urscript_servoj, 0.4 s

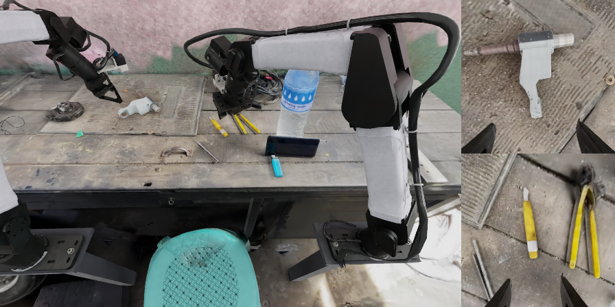R joints 43 126 109 -52 8 16, 388 -55 104, 35 15 -93, 43 -90 2, 46. L joints 1 128 114 -62 19 54, 493 345 111, 24 -32 -92, -82 -57 -2, 79. Camera -109 -43 502, 63 -4 -77, -3 -100 2
servoj([0.7560, 2.1991, 1.8983, -0.9112, 0.1399, 0.2851]) # right
rq_move(129) # right
servoj([0.0151, 2.2343, 1.9843, -1.0801, 0.3370, 0.9463]) # left
rq_move(36) # left

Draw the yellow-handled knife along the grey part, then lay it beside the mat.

servoj([0.7560, 2.1919, 1.8953, -0.9055, 0.1345, 0.2821]) # right
rq_move(126) # right
servoj([0.0163, 2.2568, 1.9820, -1.0829, 0.3153, 0.9431]) # left
rq_move(33) # left
